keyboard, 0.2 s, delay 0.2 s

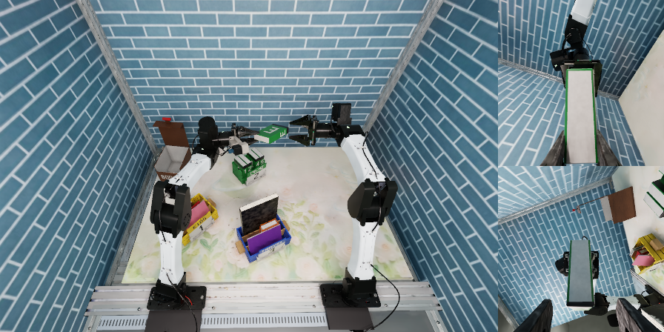R 173 542 641, -98 14 16, 9 94 -32, 56. L 33 537 600, 100 -6 7, 8 94 -32, 26. Camera 895, 1 76 65, 100 -1 0

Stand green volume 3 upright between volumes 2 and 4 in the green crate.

R> a6 f1 w1 x1 L> x26
